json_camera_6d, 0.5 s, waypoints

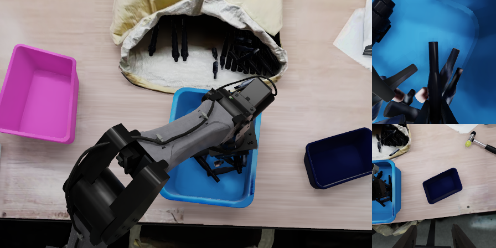R 324 36 537, 5 -8 100, 99 16 -4, 46. L 115 59 815, 22 35 91, 97 -19 -16, 15. Camera 812, 0 -37 -93
{"right": {"position": [0.324, 0.036, 0.537], "rotation": [0.155, -0.984, -0.086, 0.987, 0.159, -0.037], "gripper": 0.046}, "left": {"position": [0.115, 0.059, 0.815], "rotation": [-0.118, -0.918, 0.378, 0.968, -0.190, -0.161], "gripper": 0.015}}

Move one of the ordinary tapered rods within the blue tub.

{"right": {"position": [0.217, 0.033, 0.618], "rotation": [0.556, -0.831, -0.016, 0.811, 0.547, -0.210], "gripper": 0.037}, "left": {"position": [0.082, 0.022, 0.734], "rotation": [-0.116, -0.921, 0.371, 0.970, -0.185, -0.157], "gripper": 0.000}}
